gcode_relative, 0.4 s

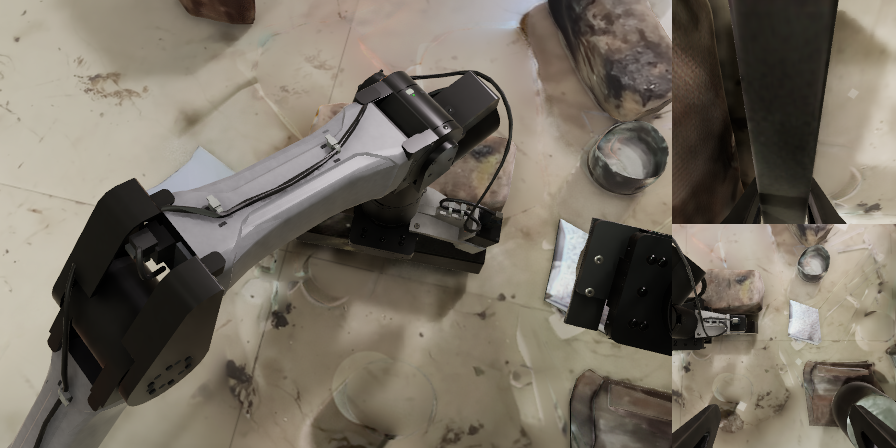R 281 -247 307, 47 3 -88, 1 -100 -2, 92. L 367 -51 48, 0 1 -100, -100 -4 0, 30. Camera 97 -65 755, 35 9 -93, 25 -97 0

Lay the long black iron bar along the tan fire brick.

T2 G91 G1 X-0.2 Y-0.6 Z-0.5 A0.0 B0.0 C0.0 S0.0
